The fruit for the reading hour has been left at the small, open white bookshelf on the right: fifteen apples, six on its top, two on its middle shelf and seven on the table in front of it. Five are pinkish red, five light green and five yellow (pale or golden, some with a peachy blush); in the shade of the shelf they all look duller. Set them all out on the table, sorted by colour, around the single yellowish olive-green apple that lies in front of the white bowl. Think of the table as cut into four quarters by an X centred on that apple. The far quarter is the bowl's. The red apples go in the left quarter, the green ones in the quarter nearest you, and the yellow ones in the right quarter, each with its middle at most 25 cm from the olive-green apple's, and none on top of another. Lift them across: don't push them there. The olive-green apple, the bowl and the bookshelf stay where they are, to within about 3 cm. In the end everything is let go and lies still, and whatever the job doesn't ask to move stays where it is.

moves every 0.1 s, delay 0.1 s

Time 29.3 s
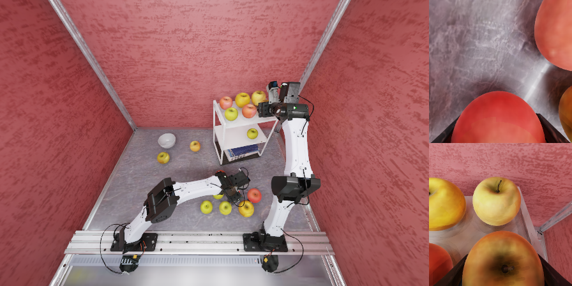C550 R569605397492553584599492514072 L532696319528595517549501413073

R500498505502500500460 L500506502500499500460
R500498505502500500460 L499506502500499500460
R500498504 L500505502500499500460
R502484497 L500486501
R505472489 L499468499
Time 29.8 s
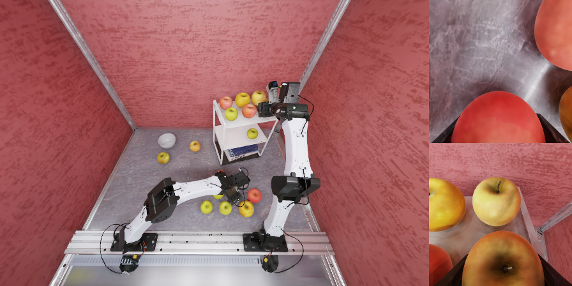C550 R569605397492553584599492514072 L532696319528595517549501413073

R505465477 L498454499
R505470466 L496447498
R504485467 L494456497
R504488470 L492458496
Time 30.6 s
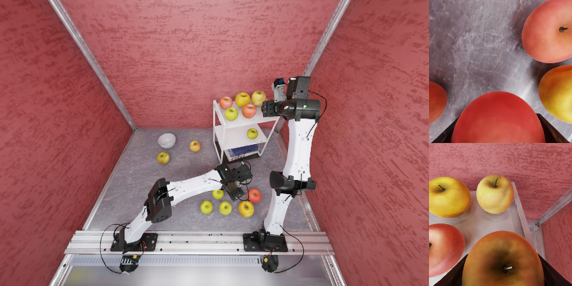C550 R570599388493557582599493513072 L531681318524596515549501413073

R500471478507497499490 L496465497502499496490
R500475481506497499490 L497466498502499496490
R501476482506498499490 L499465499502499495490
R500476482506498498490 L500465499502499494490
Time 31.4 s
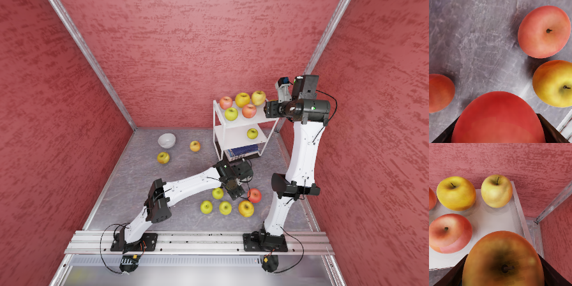C550 R570595381493557582599494513072 L529675317523596515549501413073

R500478489507497498490 L500475500502499495490
R500479490507497498490 L501476500502499494490
R500479491507497498490 L501478500502499495490
R500479491507498499490 L500478500502499495490
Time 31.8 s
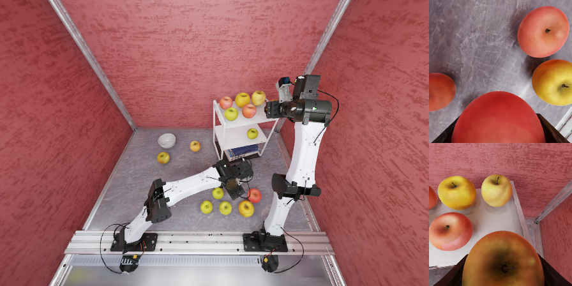C550 R571594380493557582599494513072 L529674317523596515549501413073

R500479491507498499490 L501477500502499495490
R500479491507498499490 L501477500502499495490
R500479491507498499490 L501477501502499495490
R500478491507498498490 L501478501502499495490
R500479491507498498490 L501480500502499495490
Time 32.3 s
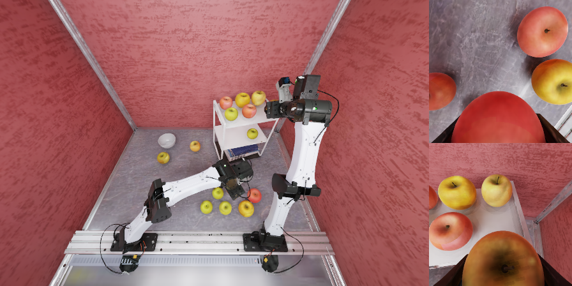C550 R571594380492556582599494514072 L529674317523596515549501413073

R499480492507498498490 L501480500502499495490
R499483494506498499490 L501480501502499495490
R499485495506498499490 L501480501502499495490
R500485496505498499490 L501480500502499495490
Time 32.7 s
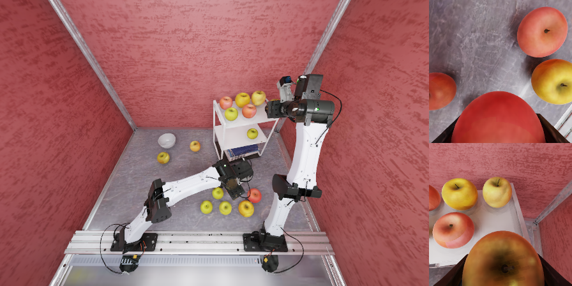C550 R571593379492555583599493514072 L529674317523596515549501413073

R500485496505499499490 L501480500502499495490
R500486496505499499490 L501480501502499495490
R500486496505499498490 L501480500502499495490
R500486496505499498490 L501480500502499495490
R500485496505499498490 L501480501502499495490
R500485496505499498490 L501480501502499495490
R500486496505499498490 L501480500502499495490
R500486496505499498490 L501480500502499495490
R500486496505499498490 L501480500502499495490
R500486496505499498490 L501480501502499495490
R494487491505498499490 L494480503502497495490
R487488486505497499490 L487480505502496495490
R478492480505496500490 L477480509503493495490
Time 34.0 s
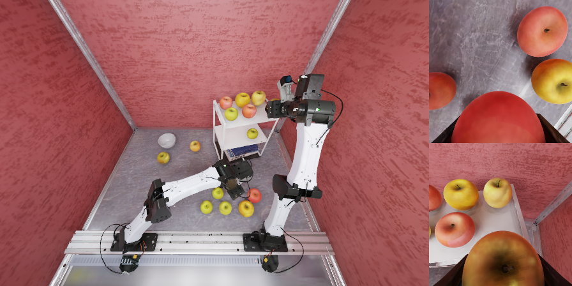C550 R570592378492555583599493514072 L528674317523596514549501413073

R470495478505495500490 L472480513503490494490
R465488484509494499490 L468480519503488494490
R467493490508495500490 L467482521503487493490
R468505492504497501490 L468484521504487494490
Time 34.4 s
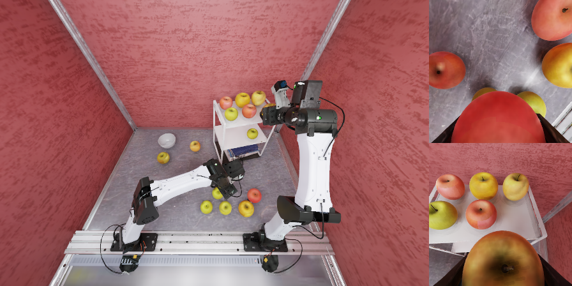C550 R560591368486554583597492522072 L518672318522596515555501416073

R469510492502498502490 L467486519504487494490
R468511491502498502490 L468487519504487494490
R468510491503498502490 L467488519504487495490
R468511492503499502490 L466489520505487495490
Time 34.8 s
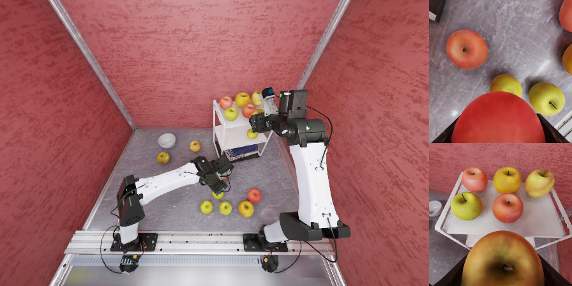C550 R549595362480554582595492529072 L507672322521596517563500423073

R468512494503499502490 L466491520505487496490
R467514496503500502490 L465492520505487496490
R467516498502500502490 L465492520505487496490
R467516500502500502490 L464493520505487496490
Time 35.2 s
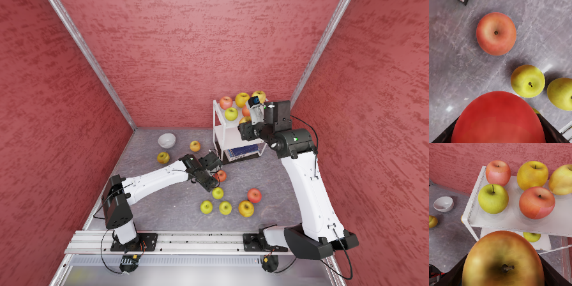C550 R536600357474553581593492535072 L495672326520596520572500430073

R468516502503500502490 L463493519505487497490
R468516503503501503490 L464492519505487497490
R468516504503501503490 L464492519505487497490
R467515506503501503490 L463492519505488498490
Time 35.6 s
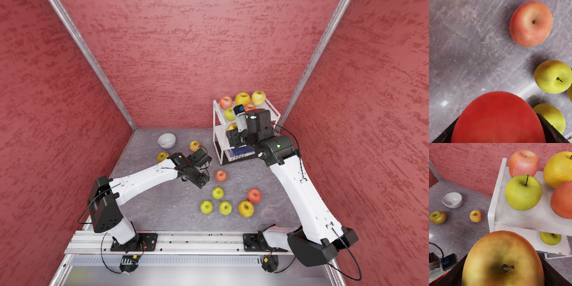C550 R524607355470554579591492540072 L483672330518596522579500439073

R467515507503501503490 L462493518505488498490
R467518510503501503490 L462493518504488498490
R466521513502501502490 L462493517504488498490
R465526516501501502490 L462493516504489499490
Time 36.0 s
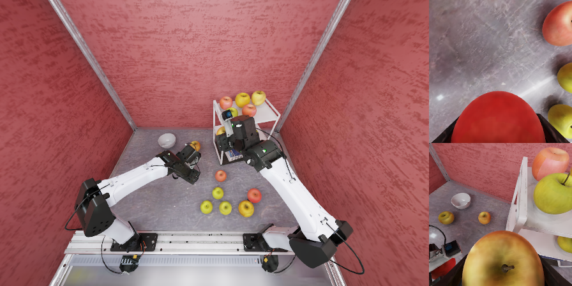C550 R513611354466552579590493544072 L471672335515596525586500449073

R464529518500501501490 L462493515504489499490
R465530518500501501490 L462494514504490499490
R466528519501501502490 L461494514504490499490
R466528520501501502490 L461495513504491499490
